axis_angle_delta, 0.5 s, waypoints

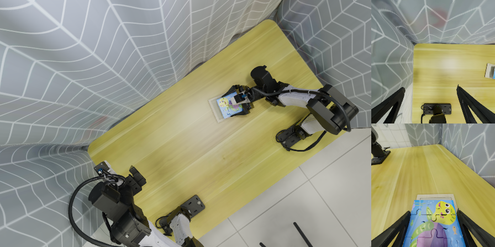R 261 -118 42, 20 89 -42, 97 -23 -3, 84. L 273 351 303, 47 -1 -88, 0 -100 1, 92. Camera 257 98 1237, 4 -2 -100, -58 -81 -1

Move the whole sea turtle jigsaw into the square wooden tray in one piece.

right position: 0.0 -1.5 0.7; rotation: 0.78 -0.50 0.37 3.4; gripper: 6.4
left rotation: 0.05 -0.95 -0.29 0.1
